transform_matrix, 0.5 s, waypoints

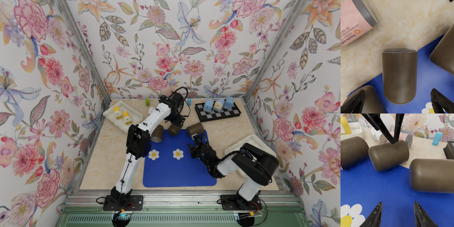R 314 -73 60, 84 43 -34, 46 -89 2, 42. L 440 31 111, 24 -14 -96, -52 -85 -1, 92. Camera -130 53 883, 64 1 -77, 0 -100 -1
right matrix: 0.291 0.459 0.839 0.314 0.169 -0.888 0.427 -0.073 0.942 0.017 -0.336 0.060; gripper: 0.042
left matrix: 0.818 -0.523 0.238 0.440 -0.504 -0.852 -0.138 0.031 0.275 -0.007 -0.961 0.111; gripper: 0.092

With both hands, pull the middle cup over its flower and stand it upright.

right matrix: 0.268 0.466 0.843 0.314 0.137 -0.885 0.446 -0.060 0.954 -0.004 -0.301 0.070; gripper: 0.039
left matrix: 0.829 -0.532 0.171 0.431 -0.520 -0.847 -0.111 0.033 0.204 0.003 -0.979 0.105
